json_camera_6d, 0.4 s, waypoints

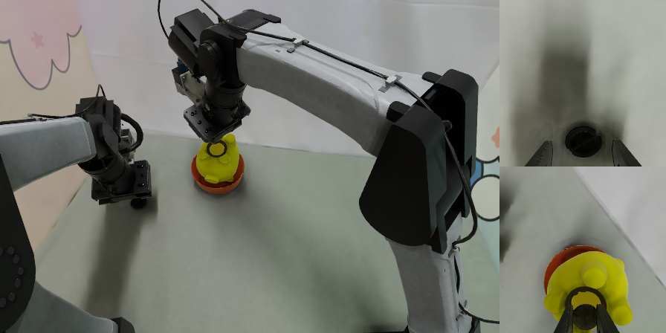R -75 -64 557, -24 35 91, 73 -55 41, 21. L -248 59 605, -5 41 91, 98 -15 12, 51. Camera 561, 1 -57 -82
{"right": {"position": [-0.075, -0.064, 0.557], "rotation": [-0.644, -0.756, 0.118, 0.726, -0.555, 0.406], "gripper": 0.021}, "left": {"position": [-0.248, 0.059, 0.605], "rotation": [-0.186, -0.901, 0.391, 0.981, -0.149, 0.123], "gripper": 0.051}}

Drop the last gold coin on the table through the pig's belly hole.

{"right": {"position": [-0.071, -0.058, 0.561], "rotation": [-0.647, -0.752, 0.123, 0.726, -0.559, 0.401], "gripper": 0.010}, "left": {"position": [-0.246, 0.070, 0.614], "rotation": [-0.165, -0.889, 0.426, 0.985, -0.131, 0.109], "gripper": 0.052}}
